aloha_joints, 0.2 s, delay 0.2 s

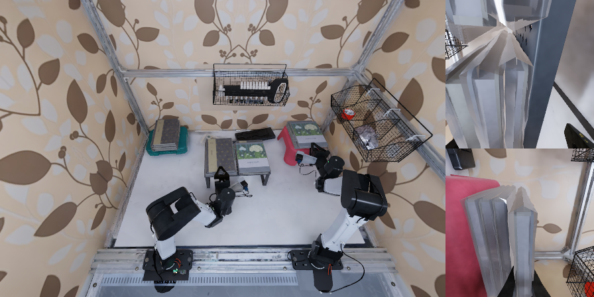R joints -16 108 41 67 -19 -91, 482 -385 169, 100 6 0, 0 1 100, 12. L joints -55 103 32 59 -59 78, 336 86 134, 99 9 -11, -11 -4 -99, 86. Camera -120 71 887, 63 1 -77, 0 -100 -1
[-0.954, 1.797, 0.562, 1.030, -1.025, 1.365, 0.90, -0.277, 1.878, 0.717, 1.162, -0.332, -1.587, 0.13]

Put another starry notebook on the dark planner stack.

[-1.065, 1.773, 0.473, 1.009, -1.115, 1.307, 0.91, -0.274, 1.940, 0.703, 1.245, -0.331, -1.585, 0.51]
